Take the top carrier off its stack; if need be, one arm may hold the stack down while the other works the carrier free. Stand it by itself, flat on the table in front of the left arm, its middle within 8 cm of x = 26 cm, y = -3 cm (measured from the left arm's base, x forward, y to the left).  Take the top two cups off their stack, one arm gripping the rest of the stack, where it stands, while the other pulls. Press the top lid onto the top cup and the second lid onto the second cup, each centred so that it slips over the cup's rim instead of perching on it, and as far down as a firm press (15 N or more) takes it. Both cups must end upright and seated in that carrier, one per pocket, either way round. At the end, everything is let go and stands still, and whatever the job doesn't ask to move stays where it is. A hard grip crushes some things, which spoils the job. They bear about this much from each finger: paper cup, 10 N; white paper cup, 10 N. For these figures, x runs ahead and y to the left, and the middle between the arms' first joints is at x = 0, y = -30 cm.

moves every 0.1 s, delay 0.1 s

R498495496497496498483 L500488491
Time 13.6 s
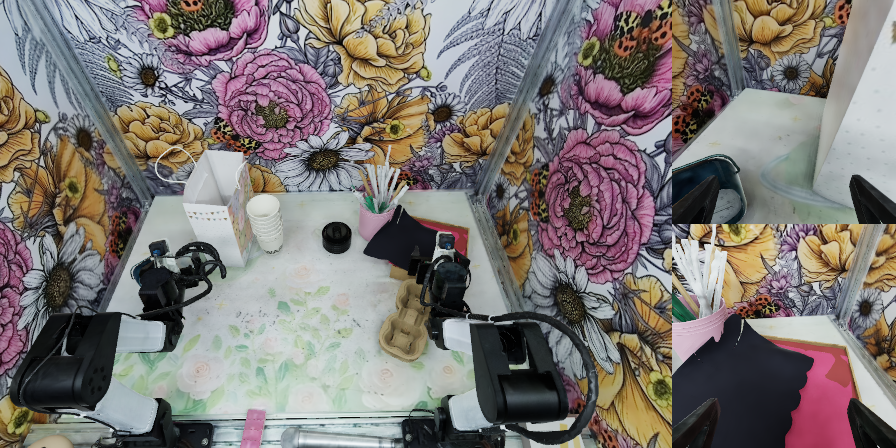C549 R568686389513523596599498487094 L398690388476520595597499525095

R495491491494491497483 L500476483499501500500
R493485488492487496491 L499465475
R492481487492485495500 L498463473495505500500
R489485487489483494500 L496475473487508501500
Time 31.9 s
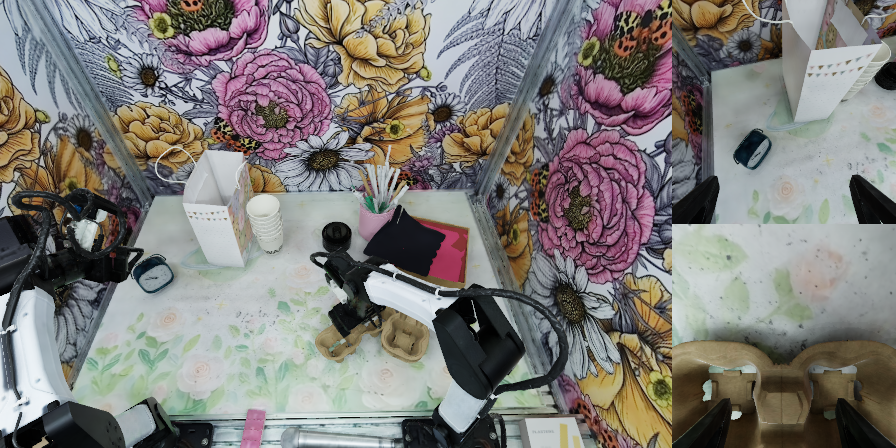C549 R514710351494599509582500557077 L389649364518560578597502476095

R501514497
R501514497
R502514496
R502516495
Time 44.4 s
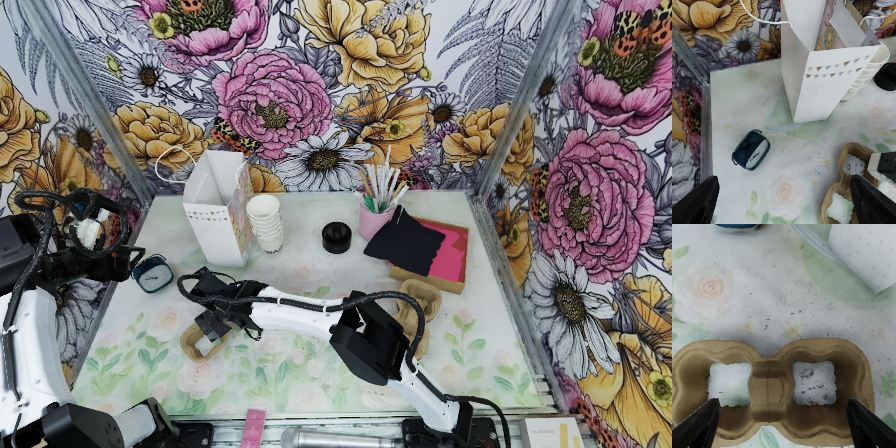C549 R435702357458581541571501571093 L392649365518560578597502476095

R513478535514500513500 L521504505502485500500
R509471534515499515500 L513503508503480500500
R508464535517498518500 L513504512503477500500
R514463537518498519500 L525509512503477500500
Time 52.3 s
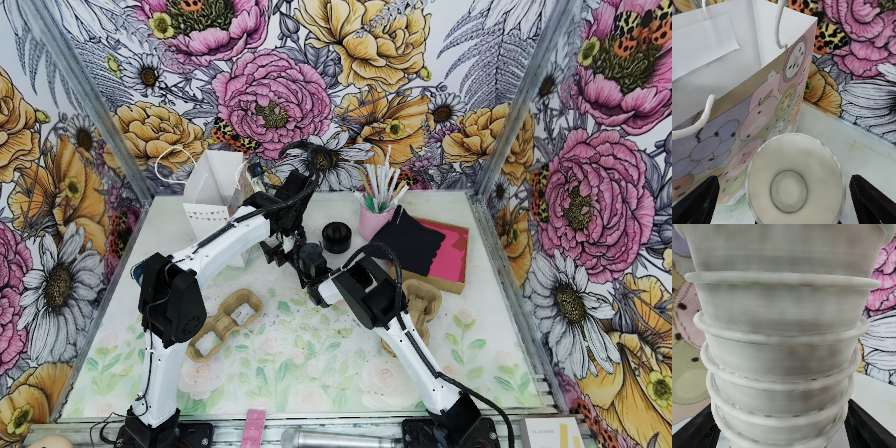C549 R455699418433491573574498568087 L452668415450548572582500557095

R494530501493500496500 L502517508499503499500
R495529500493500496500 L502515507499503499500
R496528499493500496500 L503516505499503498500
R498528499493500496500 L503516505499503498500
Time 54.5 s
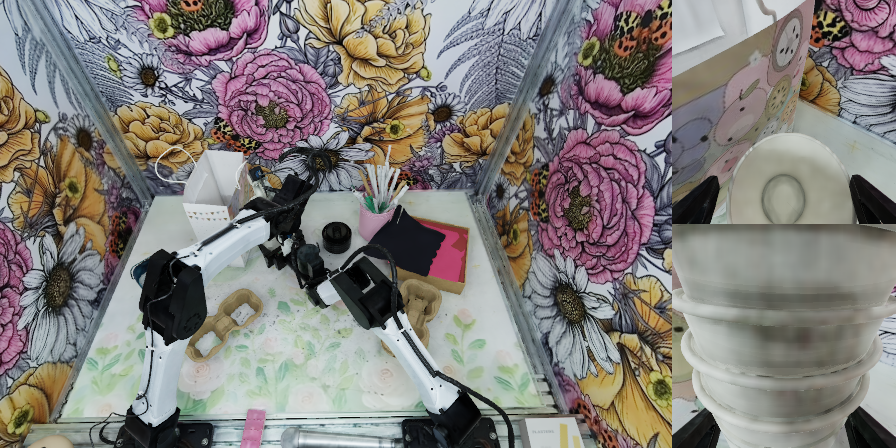C549 R454707419432498573573498568087 L452674419452548573583498556095

L500506498
L500506498
L500505498
L500505498
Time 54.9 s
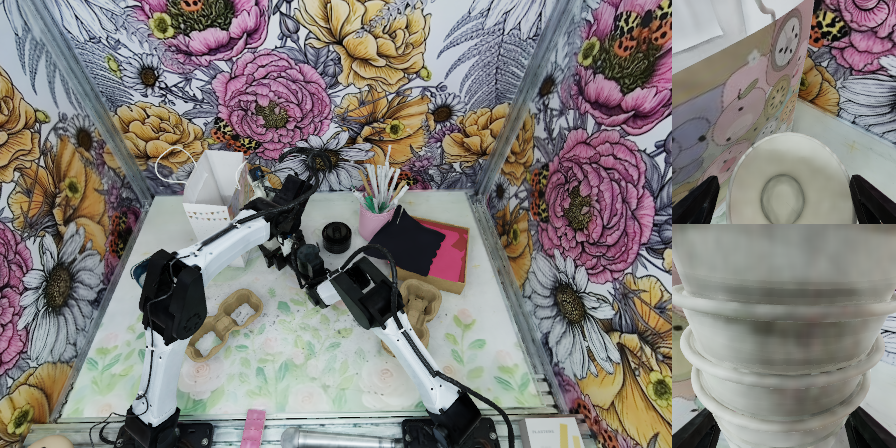C549 R454707419432498573573499568087 L452674419452548574583498556095

L500505498
L500505498
L500505498
L500505498
L500504498
L500501498
L500498498
L499495497
L499492497
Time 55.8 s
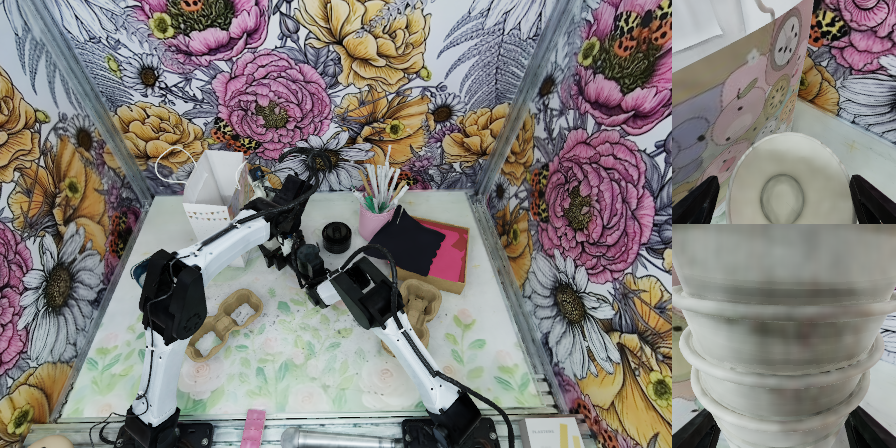C549 R454707419432498573573499568087 L452674419452548573583498556095

L499490498
L500487498
L500488499
L500488501
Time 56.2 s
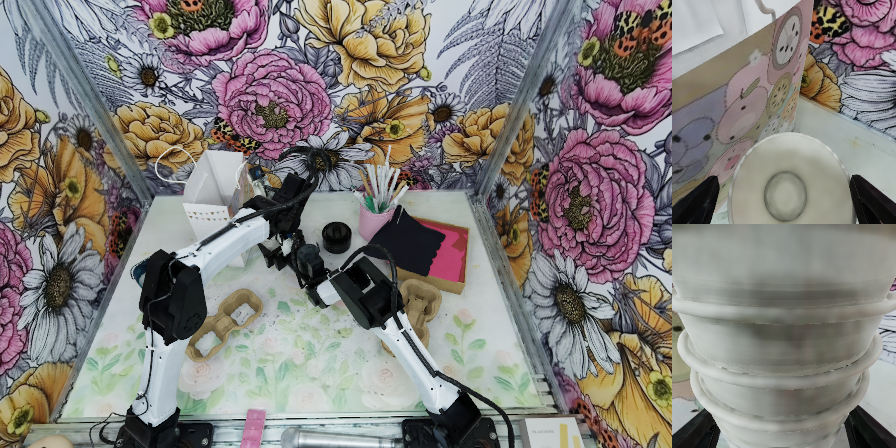C549 R454707419432498573573499568087 L452674418452550572584500555095

L500489502
L501489502
L501489503503500500500
L501489503503500500500
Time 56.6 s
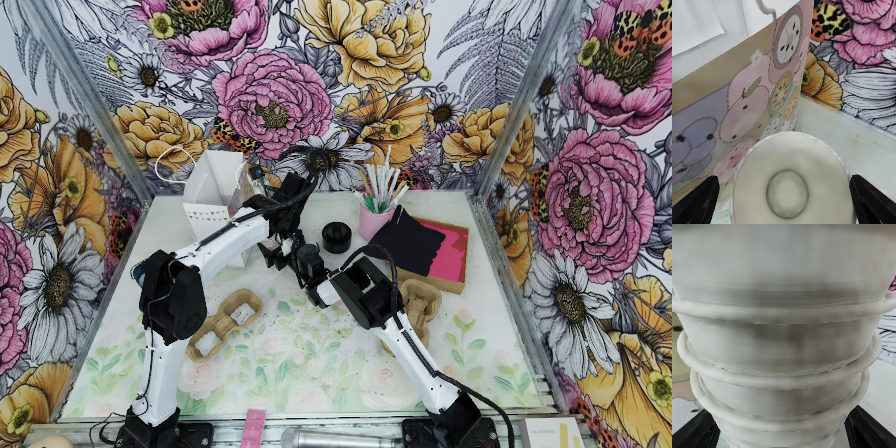C549 R454707419432498573573499568087 L451674418452551572584501555095

L501489503503500500500
L501489502503500500500
L501489502503500500500
L500490502
L500490502
L500490502
L500490502
L500490502503499499500
L500490502503499499500
L500490502503499499500
L500490502503499499500
L500490502503499499500
L500491502503499499500
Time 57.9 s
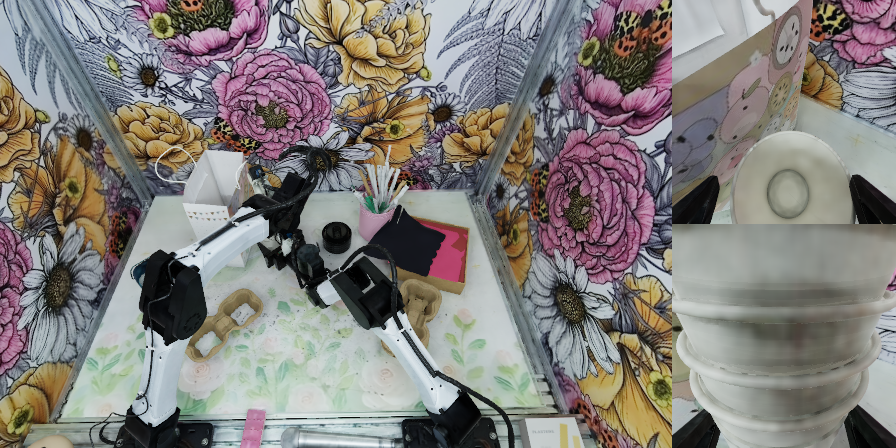C549 R454707419432498573573499568087 L451674418452551572584502554095

L501490502503499499500
L501491502503499499500
L501491503503499499500
L501492503504499499500
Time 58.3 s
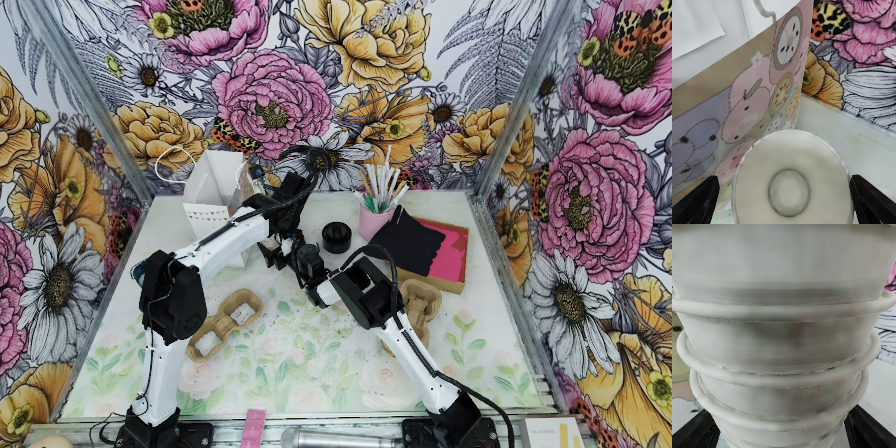C549 R454707419432498573573499568087 L451673418452551571584503554095

L501491503504499499500
L501491503504499499500
L502490505505499498500
L502488508507499497500
L500487508507498497500
L499487509507498496500
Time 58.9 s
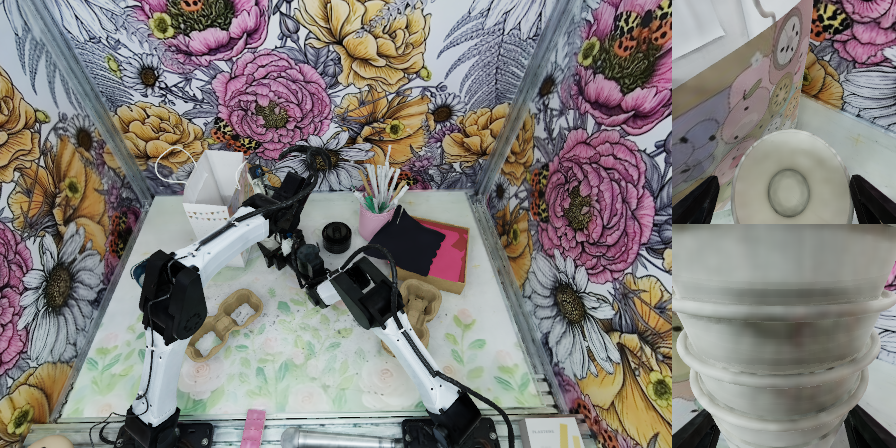C549 R454707419432498573573499568087 L451673418452551572584502554095

L499488508507498497500
L499488507506498497500
L501489506506499497500
L502489505506499498500
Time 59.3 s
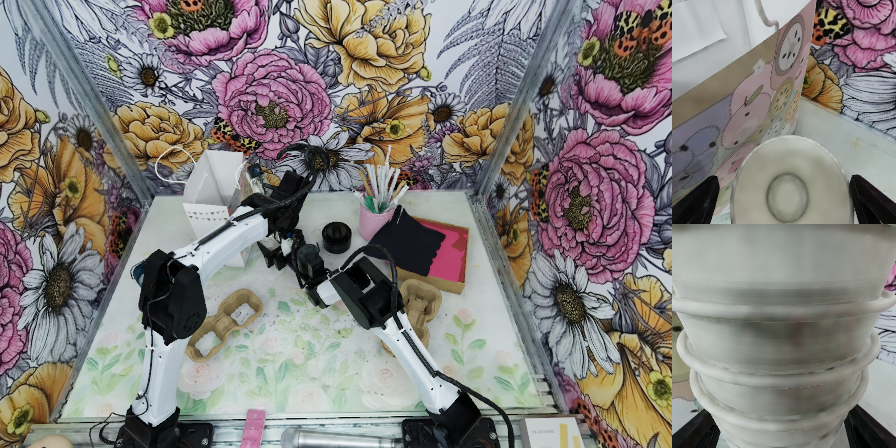C549 R454707419432498573573499568087 L451673419452550572583501555095

L501489505506499498500
L501490505505499498500
L501490504505499498500
L500491504504499498500
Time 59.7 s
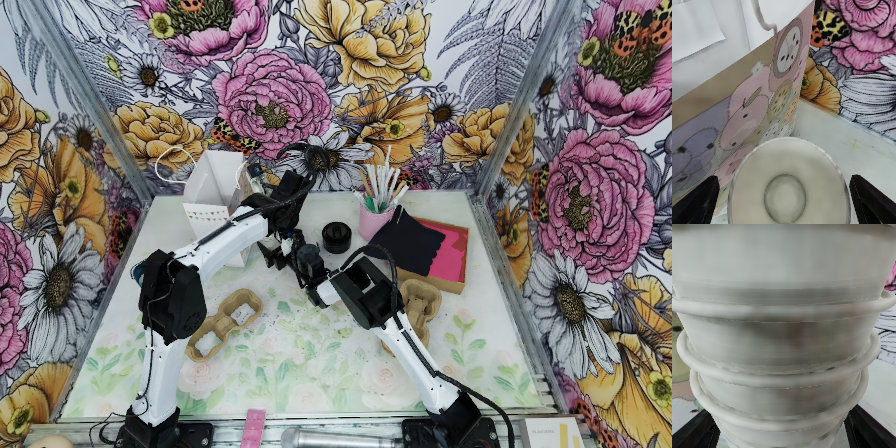C549 R454707419432498573573499568087 L451672419452550573583499555095

L501491504504499498500
L501490504504499498500
L501490504505499499500
L500491504504499499500
L500491504504499499500
L500491504504499499500
L500491504504499499500
L500491504504499499500
L501491504504499499500
L500492503504499499500
L500494502503499499500
L499496501
L499496500
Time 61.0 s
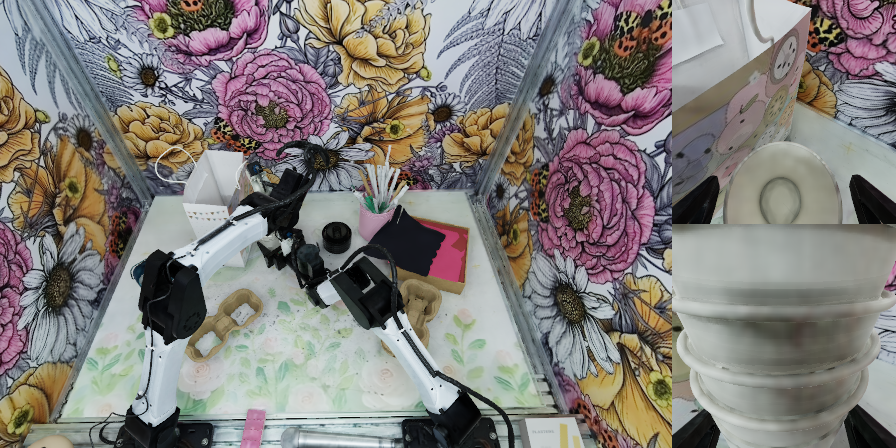C549 R454707419432498573573499568087 L451671420453549574583497555095

L499496500
L499496500
L499496500
L499496500
L499501500501499501500
L499506500500499501500
L499507500
L499510500498499502500
L499514499497499502500
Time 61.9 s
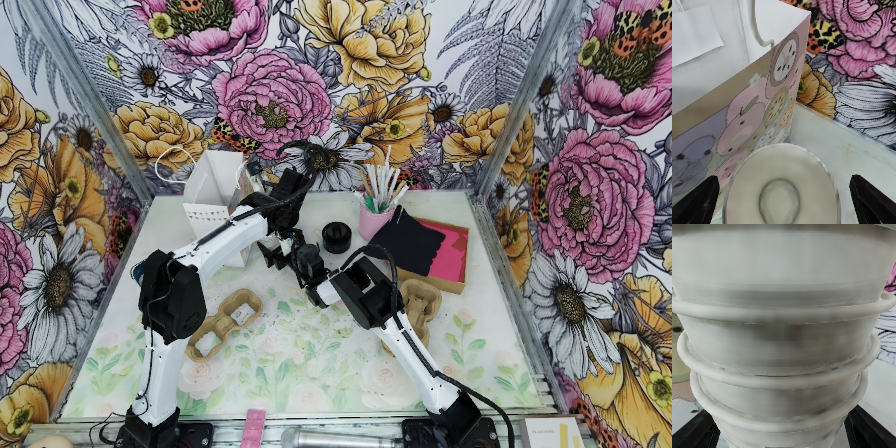C549 R454707419432498573573499568087 L451671420453548574583497555095

L499516499497499503500
L499515499497500503500
L498514498497500502500
L498512498497499502500
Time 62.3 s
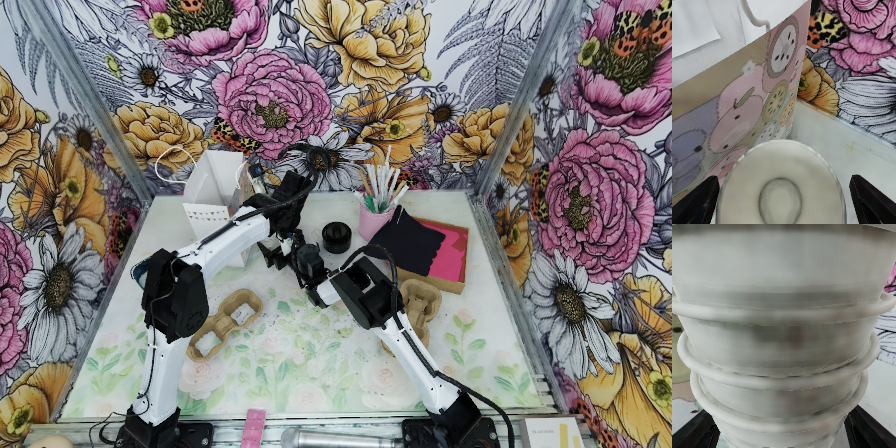C549 R454707419432498573573499568087 L452673420452549573583498555095

L498512497497499502500
L498511497497499502500
L498509497498500502500
L498507497
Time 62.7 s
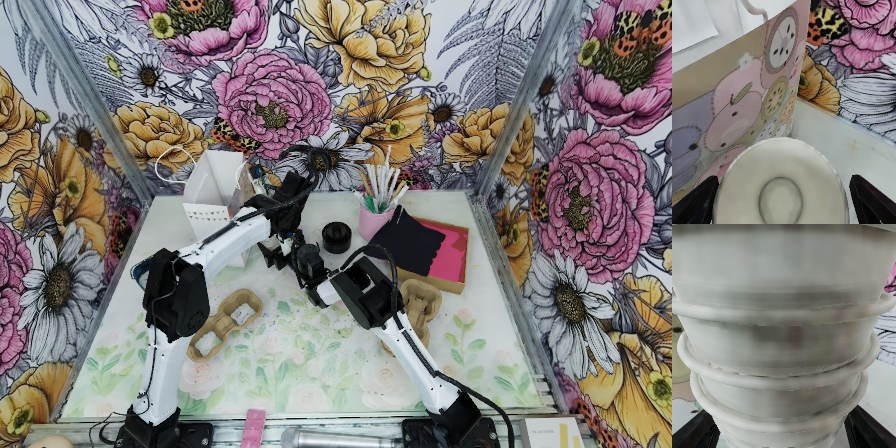C549 R454707419432498573573499568087 L452675421452549573583499555095

L498507497
L498507497
L498506497
L498506497
L498506497
L498506497
L498506497
L498506497
L498506497
L498506497
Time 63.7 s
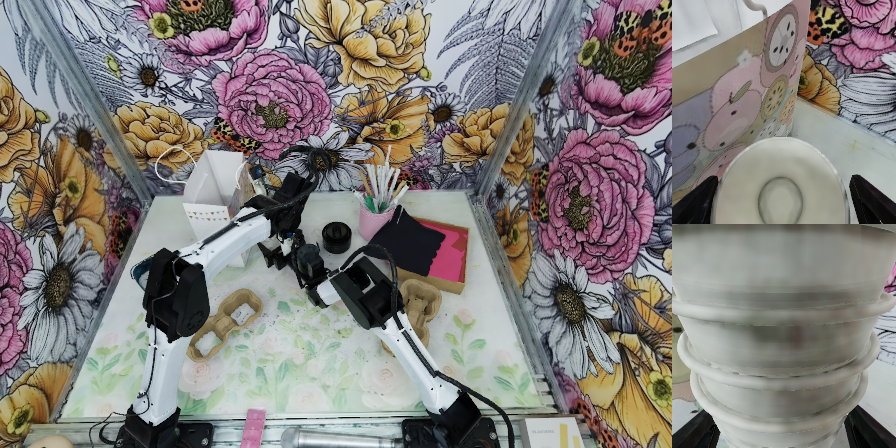C549 R454707419432498573573499568087 L452675421452549573583499555095

L498504497
L499502498
hold
hold
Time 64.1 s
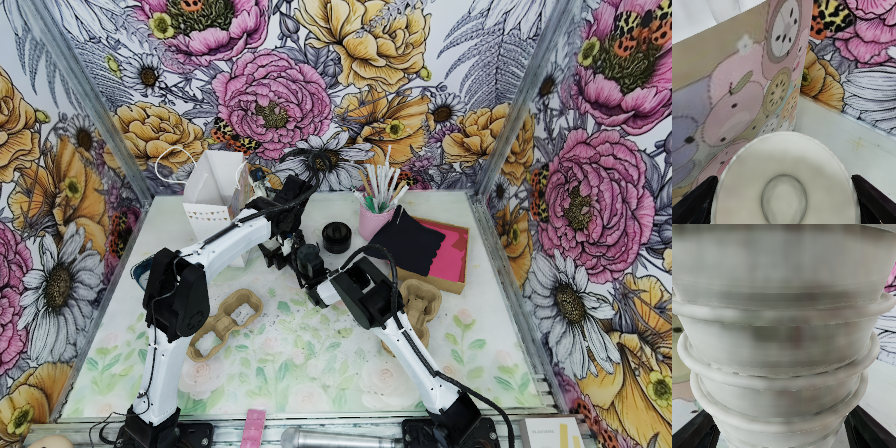C549 R454707419432498573573499568087 L451677420451550572583501556095

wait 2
R499504500500500500487 L499497499500500500492
R499506501499501500487 L499495499500500500492
R498509501499501500492 L499494499501500500495
R498506502 L499494499
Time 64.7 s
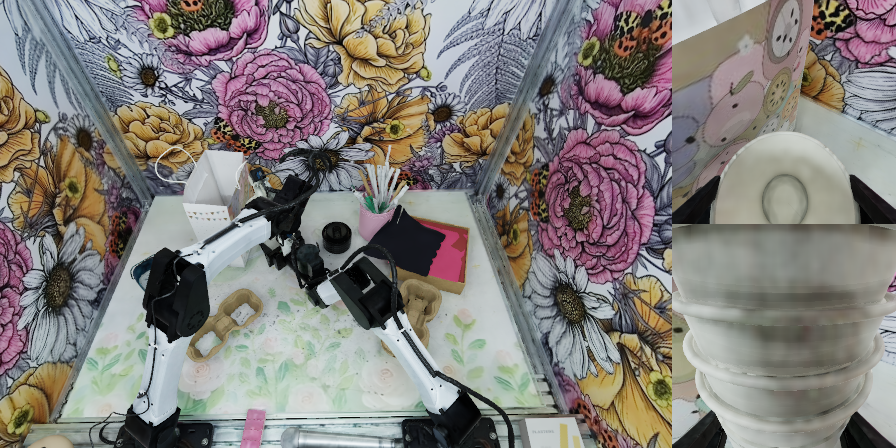C549 R454707419432498573573499568076 L451677420451550572583501556088

R498502502500500500500 L500494499
R499502502 L500494499
R499502502 L500494499
R499502502 L500494499
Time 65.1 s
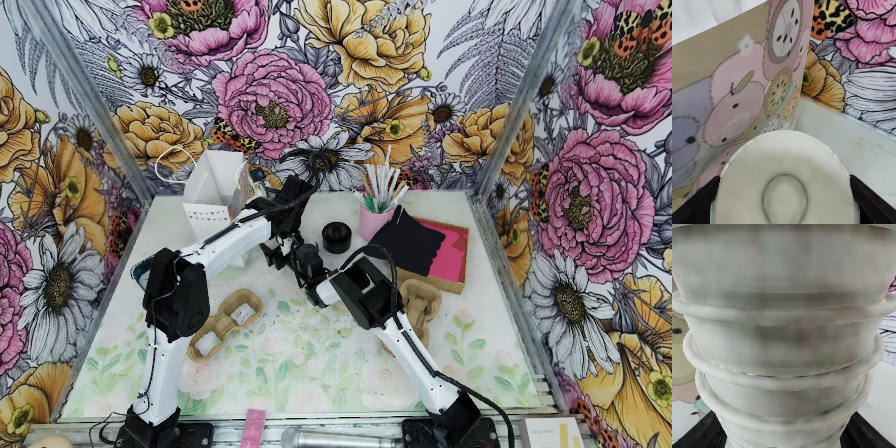C549 R454707419432499573573499568076 L451677420451549572583502556087

R500502502 L500494499
R499502501 L500494499
R500503501 L500494499
R500502501 L500494499
R500503501 L500494499
R499502501 L500494499
R499503501 L500495499
R500502502 L500495499
R499502501 L500495499
R499502501 L500495499
R500502501 L500495499
R500502501 L500495499
R499502501 L500495499
R499503501 L500496500
R500502501
R500503501
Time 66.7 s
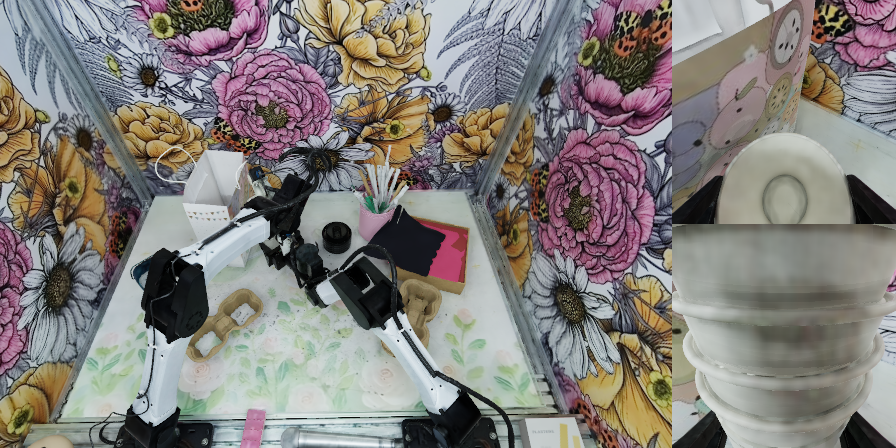C549 R454707419432499573573499568076 L451676420451549572583501556087

R499503501
R499503501
R500502501
R500502501
R499502501
R499502501
R500502501
R500502501500500501495 L501486499503500502495
R500502501501500501508 L501473498506500505495
R500502501 L504461495510500509495
R500502501 L506452492514499511508
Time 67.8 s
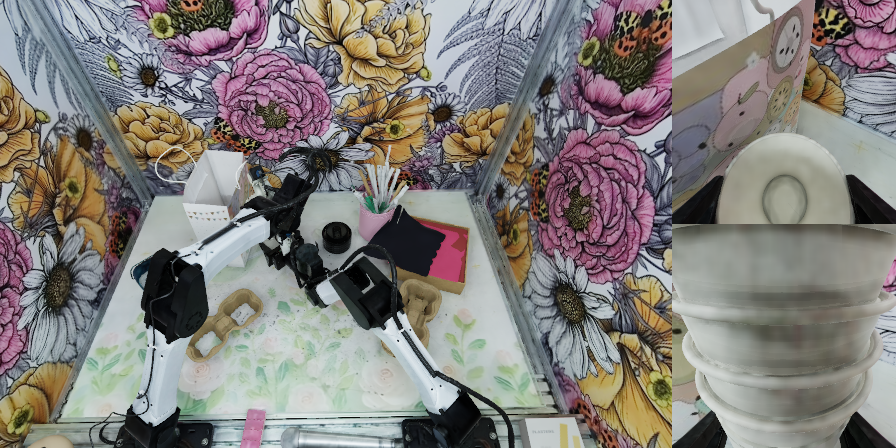C549 R454707419432499573573499568076 L451674420450547573583503556087

R500502502 L508450487514499513500
R500502502 L510456484512499513500
R500503502 L510459485507499510500
R500504501 L509458487503499505500
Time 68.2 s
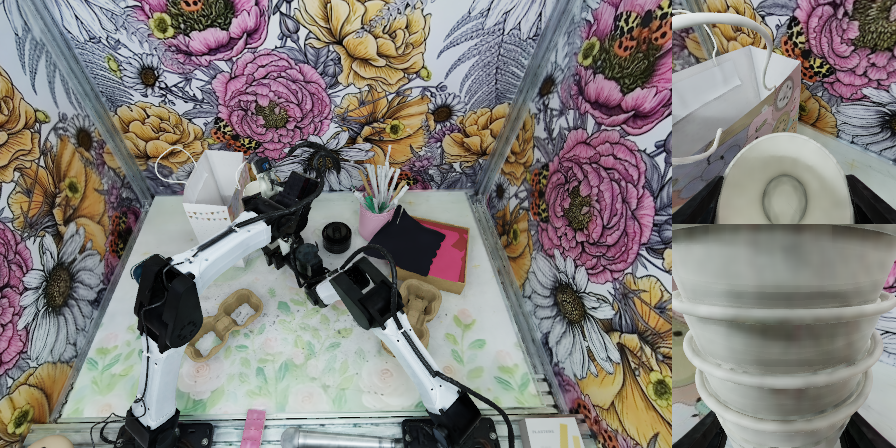C549 R453706419432498573573499568076 L454660416446531578583506555087

R501504501 L505466491
R500505501 L504472483498503498500
R500505501 L506488473494507497500
R501505501 L508492471493509496500
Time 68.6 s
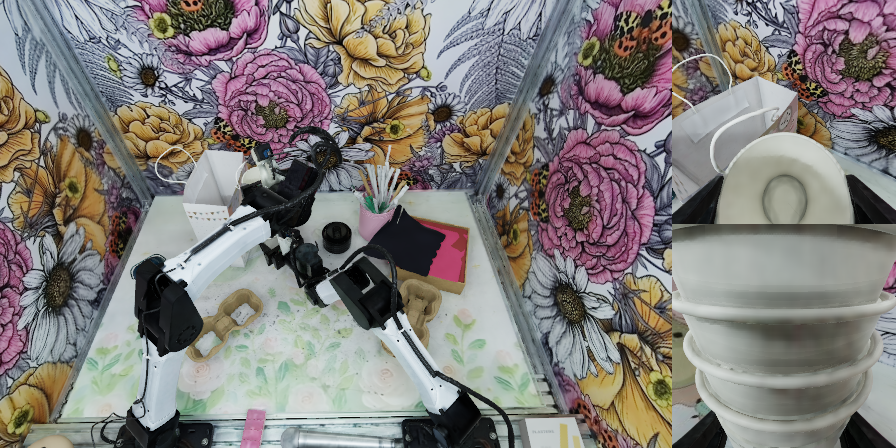C549 R453706419432498573573499568076 L456647412446528579583505555087

R500505501 L509493464493512493500
R501505501 L508499460493514491500
R501505501 L507507460491514491500
R500505501 L504511461492514491500
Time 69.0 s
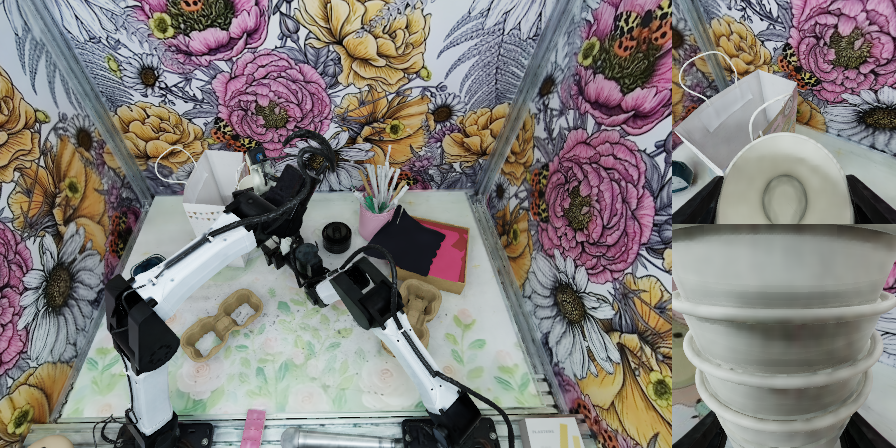C549 R453706419432498573573499568076 L456642400456535583589505546087

R501505501 L500515462494514492500
R500505501 L495519462494513493500
R501505501 L492518466496512494500
R501505501 L490517471499511494500
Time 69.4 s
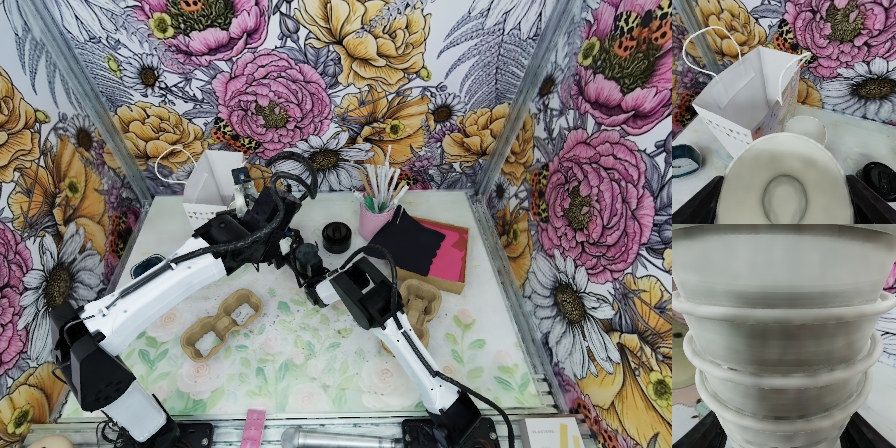C549 R453706419432498573573499568076 L452645386467542584594503535087

R501505501 L487521473499510496500
R501505501 L495516484499508497500
R501505501 L495515485500507497500
R500504501 L492517483500508497500
